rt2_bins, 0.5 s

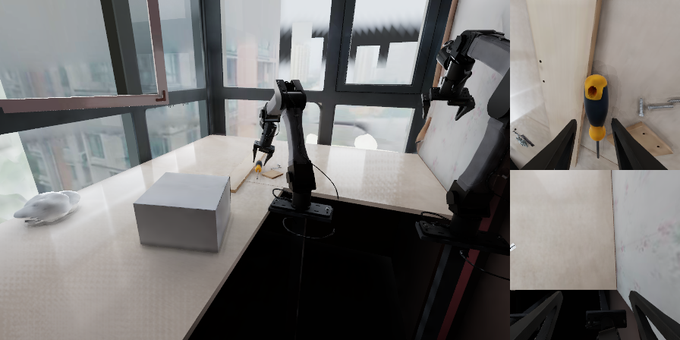R 272 -183 311, 46 -2 -89, -4 -100 1, 92. L 328 496 43, -5 28 -96, 26 -92 -28, 50. Camera -777 114 446, 88 32 -36, 35 -94 0

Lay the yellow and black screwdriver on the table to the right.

0 128 128 128 128 128 128 0 128 131 114 128 128 127 117
